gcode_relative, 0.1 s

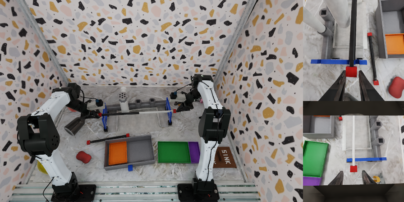R 413 -227 169, 0 57 -82, 99 10 7, 45. L 377 239 146, 11 -56 -82, -99 -11 -6, 28. Camera -128 -58 873, 64 -2 -77, -1 -100 1

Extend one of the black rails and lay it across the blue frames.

T1 G91 G1 X0.0 Y0.0 Z0.0 A0.0 B0.0 C0.0 S45.8
T2 G91 G1 X-2.1 Y-0.1 Z-0.2 A0.0 B0.0 C0.0 S27.4
